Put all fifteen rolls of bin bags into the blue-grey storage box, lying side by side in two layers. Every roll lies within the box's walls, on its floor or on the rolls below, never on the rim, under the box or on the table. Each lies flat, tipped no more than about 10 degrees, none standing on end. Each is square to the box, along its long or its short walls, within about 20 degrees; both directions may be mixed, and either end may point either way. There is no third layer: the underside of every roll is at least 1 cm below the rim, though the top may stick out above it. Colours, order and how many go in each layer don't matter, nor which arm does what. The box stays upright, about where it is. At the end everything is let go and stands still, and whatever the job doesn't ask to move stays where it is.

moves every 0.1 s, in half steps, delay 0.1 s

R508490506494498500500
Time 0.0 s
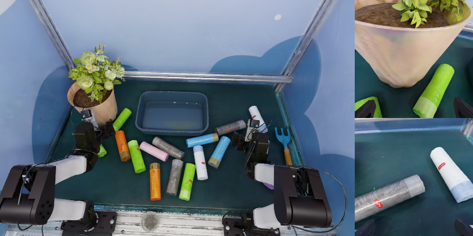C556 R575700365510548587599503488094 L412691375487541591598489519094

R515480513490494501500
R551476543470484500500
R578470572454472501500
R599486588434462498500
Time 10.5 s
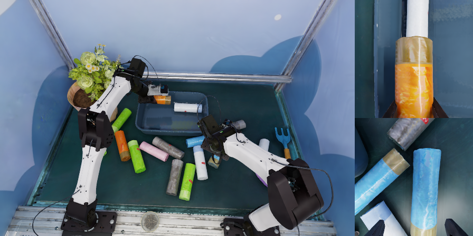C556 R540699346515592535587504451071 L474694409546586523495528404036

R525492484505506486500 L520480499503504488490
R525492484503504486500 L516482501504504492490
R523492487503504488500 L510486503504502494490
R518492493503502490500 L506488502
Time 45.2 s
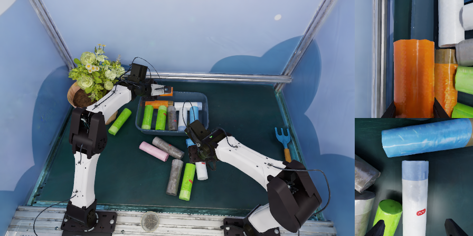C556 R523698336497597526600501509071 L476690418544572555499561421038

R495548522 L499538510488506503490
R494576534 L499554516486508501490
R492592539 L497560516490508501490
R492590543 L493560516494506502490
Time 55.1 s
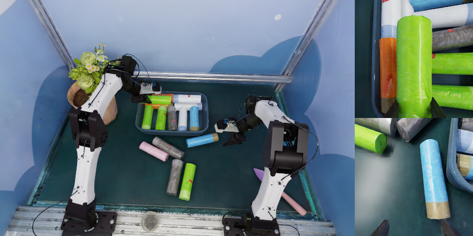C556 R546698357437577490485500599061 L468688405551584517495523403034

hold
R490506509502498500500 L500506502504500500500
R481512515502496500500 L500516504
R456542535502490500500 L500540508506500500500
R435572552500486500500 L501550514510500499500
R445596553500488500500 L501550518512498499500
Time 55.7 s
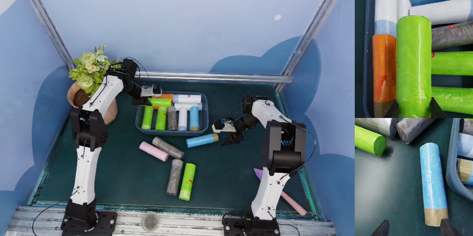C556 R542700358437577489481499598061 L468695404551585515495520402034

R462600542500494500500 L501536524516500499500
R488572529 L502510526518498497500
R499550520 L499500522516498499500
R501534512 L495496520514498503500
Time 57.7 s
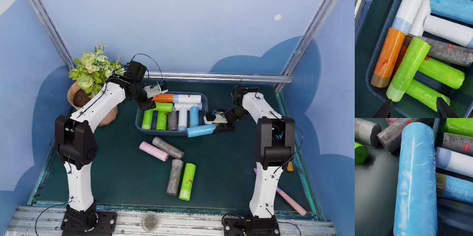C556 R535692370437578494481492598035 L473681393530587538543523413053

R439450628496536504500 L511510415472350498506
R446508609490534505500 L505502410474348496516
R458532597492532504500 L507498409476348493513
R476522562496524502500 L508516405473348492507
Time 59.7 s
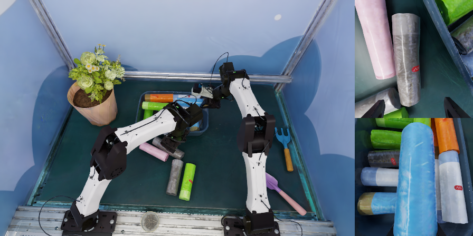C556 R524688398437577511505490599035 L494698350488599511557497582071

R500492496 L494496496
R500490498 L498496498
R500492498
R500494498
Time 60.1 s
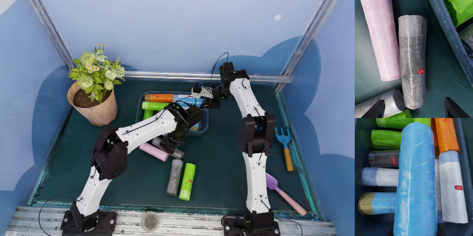C556 R524688398437577512506490599035 L493699349486599510557500582071

L500496502
L500496502
L500496502
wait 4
R498510502502502498500 L502506500504500504492
R496518504506504498500 L504516500506498508492
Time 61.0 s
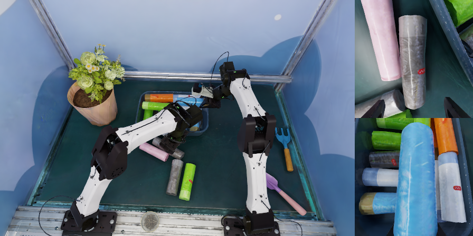C556 R524687397437577512506489599035 L493699349486598510557500582070

R493542518512506495500 L508546498509498512491
R488556539518508495500 L512578495509496514495
R489560555518506495500 L510598495507496512500
R492560561516504497500 L510604501504494508500
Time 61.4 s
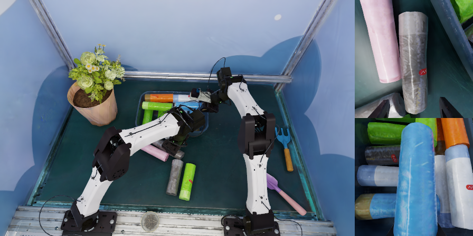C556 R523695397439578513507489599035 L494703348481597513558500582060

R495550552512504499500 L508576508504494502500
R498556540 L511548511506496498500
R502546528 L509528512506496498500
R501536520 L506522508
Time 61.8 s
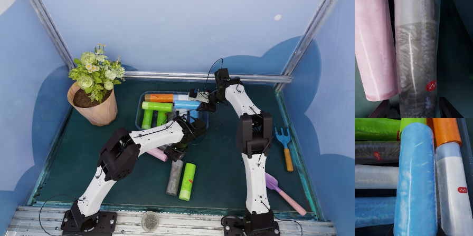C556 R522698402439577519508483598035 L494713347479597514557501582060

R501532516 L502518506
R501534516 L500518504
R501534514 L498518502
R501534514 L498520502
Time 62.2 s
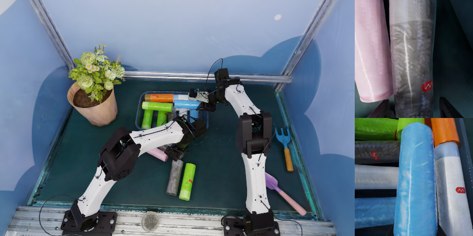C556 R522698403439577520509482598035 L495713348480597515557499582060

R503528512498500498514 L500514500498498502468
R502512508498500498512 L500506498498500502468
R510470503500500500507 L513464489498500502484
R520442495 L523430481498500502491
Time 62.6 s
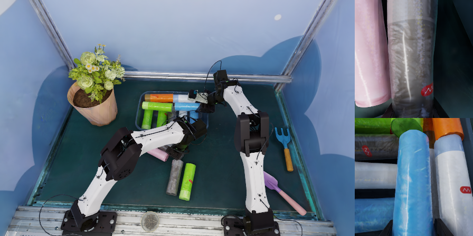C556 R522702405439577520509482598047 L495715348479597515556499583037

R527428488498500498507 L534388472498502500492
R529426484496498498508 L534362462498502502492
R526452462490510497505 L506372468494520506490
R521476443486520495500 L475392475489536515490
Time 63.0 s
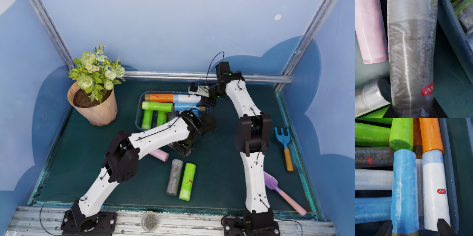C556 R523690406439576523509478597054 L504698347485597519557493582036

R506500391475548489500 L426436494487570525490
R496482370481572485500 L403452520487596525490
R482460357487592483500 L386460541493618520490
R474446367491602483500 L400450564498628508490
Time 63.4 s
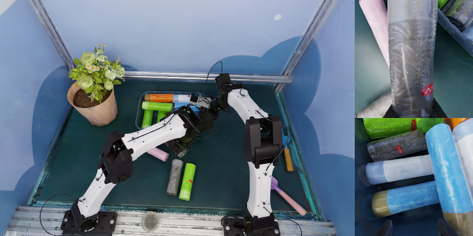C556 R524695384450585518529496596054 L494693344478596515579509560035

R482462373485612487500 L420450577506638504504
R496484366477620489500 L439456584508642504500
R505504353470624494500 L449466591512646505490
R509508345468624498500 L456468597514646507490
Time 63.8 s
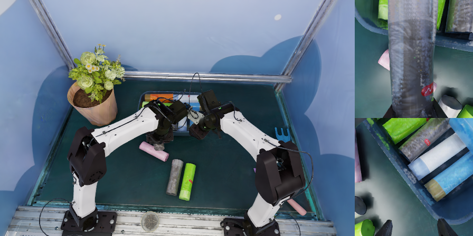C556 R516689359468590529568500573054 L477691353484597520599516504035

R510518337466624502500 L462466602516648505504
R512528333464624506500 L472460604518650503500
R514538337467618510500 L485458611522650499500
R515542347469614512500 L495456615524652499490
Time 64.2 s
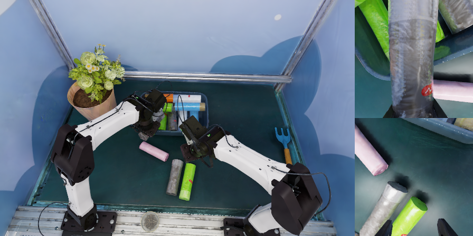C556 R511691332481595525595512529054 L466692366494597525581520444035

R517532387479594509500 L503456616526650494490
R520522425486576507500 L511456620528648494490
R522510467494552502500 L522464603525626490504
R527506486500534500500 L525468581523606491500
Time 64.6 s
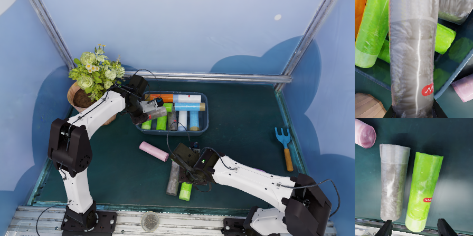C556 R509696313483597518598519489054 L459691382511596527532523408035

R526502498504520496500 L529466546519576489500
R526502498506510496500 L530464528515552487490
R524500501506506494500 L527464514511532487490
R524502499506504494500 L525466515509520485504
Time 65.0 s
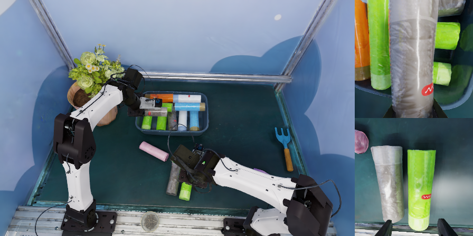C556 R510697312484597518595520478054 L460691388520595526500526403035

R520500499506502494500 L521468515509514485500
R516502499 L519470515509510485490
R510502499 L515474515507506488490
R504502500 L513478513508504492504
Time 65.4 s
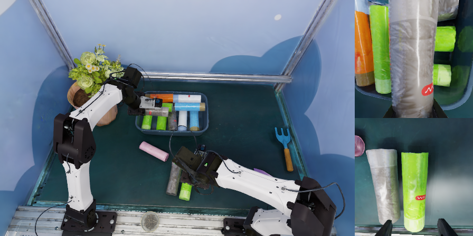C556 R512696312486597521595519477054 L461689389524594525495527404035

L509484512506502494500
L504492506
L502496502502500498490
hold
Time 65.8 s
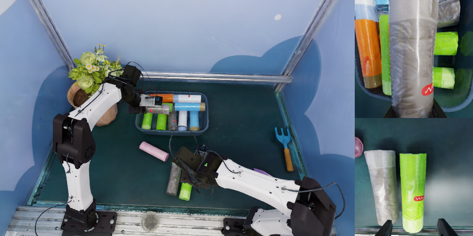C556 R512697312487597522596518477054 L463687390528592527494530405035

L498498500502498500504
hold
hold
L496500496498498502490
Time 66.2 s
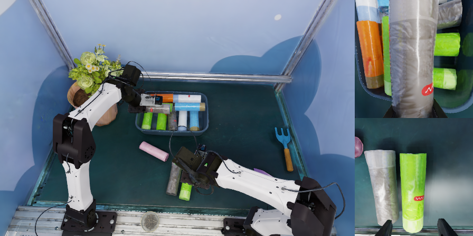C556 R512697312487597522596518477054 L463687391528592528494531405035

L496502496
L496502496498498502504
R498510500 L498510498
R498520502 L500520500494498502500
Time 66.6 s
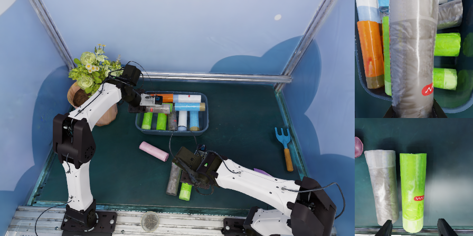C556 R512697312487597522596518477054 L463687391528592528494531405035

R494550508 L502550506492498502490
R487574515 L503578514490498503490
R481584519 L503598516490498503504
R475578521 L503608514492498502500
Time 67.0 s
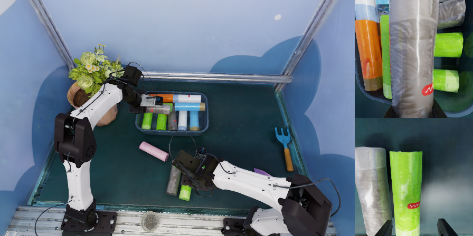C556 R513705312490598520596515477054 L464691391528592527494530405035

R471548524505498510500 L503582512
R483538517502498506500 L505550516500500500490
R492522508 L506526528
R496512506 L504520534500500500504
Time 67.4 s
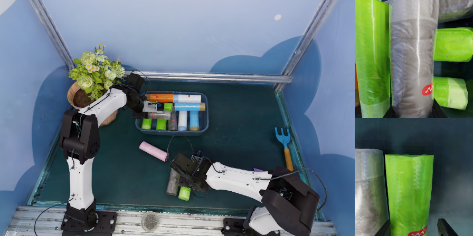C556 R510712314487597521596518478054 L464701392527593524494527404035

R498510506 L502518534
R498508506 L502514528
R498510504 L501512512496500500490
R500510504 L500514506
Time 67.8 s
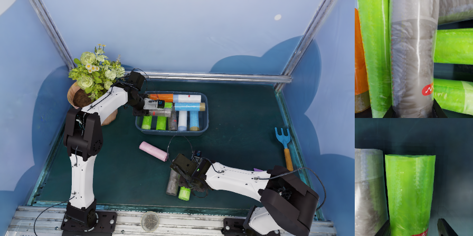C556 R510713314487597521596518478054 L464702396527593526495528404035

R500502508498498500474 L500514506498500500504
R501494512500494500474 L502514504
R503456546500470492486 L500514506498502500514
R505418582499446484491 L500512506498502500511
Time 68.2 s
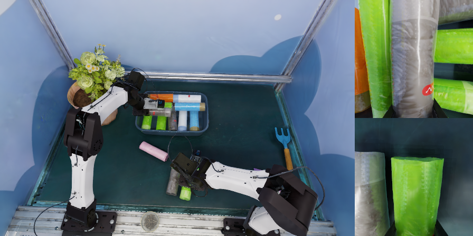C556 R510713315486597520596518480037 L464702397527593525495528404037

R502378630503416480492 L494484500496502500507
R499358648505390476492 L487456491
R511382646504372468490 L485416451490514501508
R518412637504364462490 L487388409482526499508
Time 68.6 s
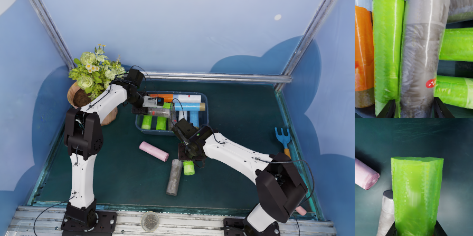C556 R509694340488597522599510513036 L463699398528593525495528404048

R520456629506360460490 L500376356474540500500
R518482631510358461490 L513370321472550498500
R512492638514358469490 L528418300466556498500
R509492646521360475490 L542472289460558500500
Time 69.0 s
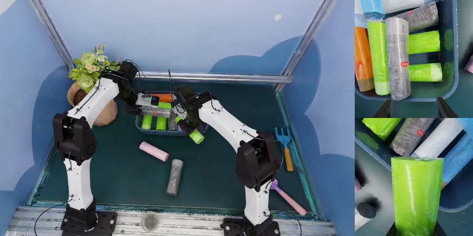C556 R512687366493598521572491569035 L462682383532594514481521404053

R502488632521376485490 L545546305460552504506
R498486610519390489504 L536592334462544506506
R492488565512418495500 L520598393476530503516
R488490531506442500490 L515586445492520498513
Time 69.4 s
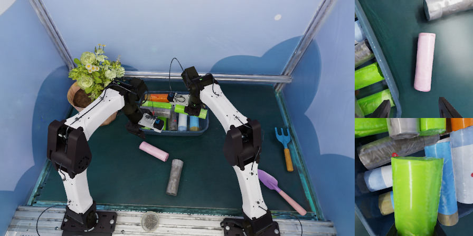C556 R514687389490596527524476594035 L468688355529595487457500410062

R486492501500466502490 L511552481502510494506
R486490497498480504490 L512532491504508494500
R488490499498490506490 L512510493504506494500
R488492501498494506504 L507504488500506496500
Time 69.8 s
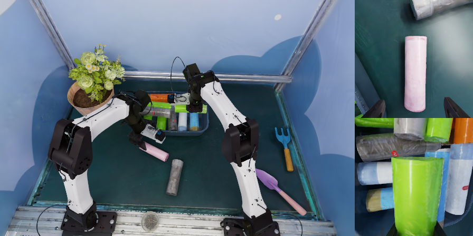C556 R514687391488596525506475597035 L469698352529594484453500412071

R488494501498496506500 L503502482
R488494501498496508490 L503502478496504500500
R490494501500498506490 L501502476496504500500
R494496500 L501502476494504500500
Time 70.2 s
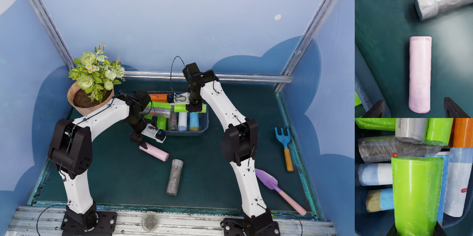C556 R513687391486596525505476597035 L470699353530594486453502412071

R496496500 L499496480
R498496502500500502504 L501492488
R500496502 L499492488
R500496502500500500490 L499494490
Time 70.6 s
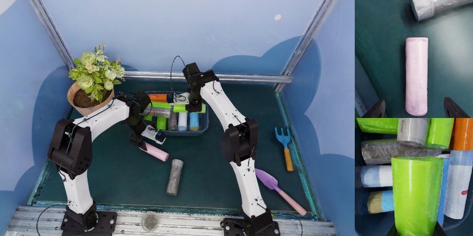C556 R513686391485596524504476597035 L469699352531594484453501412071

L498498492
R502504500 L498500496
R502506500500500500504
R502504500
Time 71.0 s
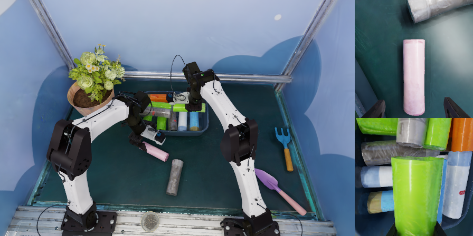C556 R512686391484596524504476597035 L469698350530594483452500412071

R502502500500500500490
hold
hold
hold
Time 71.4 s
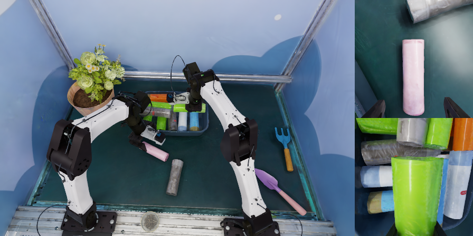C556 R513686391484596524504476597035 L469698350530594483452500412071

R502508498502502500504 L500510500500500500492
R502516494504502500500 L502520500500500500492
R502538496508502500490 L508550498502500500492
R500534504516502503490 L516576499
R495524520522502505490 L522586503
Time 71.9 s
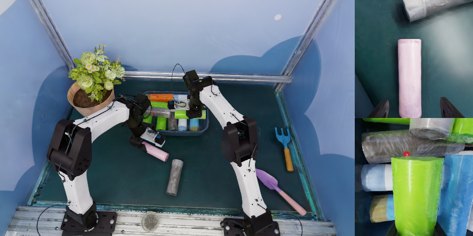C556 R514698388487597518504482598035 L469702348529594482451498413061

R490518535522502505490 L529586508
R488500543522502505504 L525570517504496498500
R489504545518502503500 L519554515
R491504551518502503490 L513532517502494500500
